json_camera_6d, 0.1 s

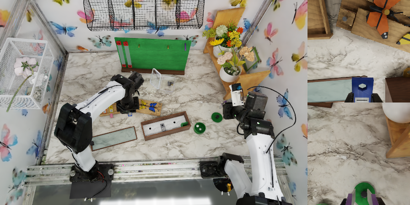R 333 10 810, -8 -30 95, 99 -10 5, 31. L -120 48 886, -1 49 87, 99 -10 7, 19. Camera 901, 0 -45 -89
{"right": {"position": [0.333, 0.010, 0.810], "rotation": [-0.079, -0.949, -0.305, 0.994, -0.098, 0.049], "gripper": 0.031}, "left": {"position": [-0.120, 0.048, 0.886], "rotation": [-0.124, -0.868, 0.480, 0.992, -0.103, 0.071], "gripper": 0.019}}

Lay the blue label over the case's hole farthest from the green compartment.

{"right": {"position": [0.333, 0.010, 0.810], "rotation": [-0.078, -0.949, -0.306, 0.994, -0.098, 0.050], "gripper": 0.029}, "left": {"position": [-0.095, 0.053, 0.858], "rotation": [-0.202, -0.869, 0.451, 0.979, -0.185, 0.082], "gripper": 0.016}}
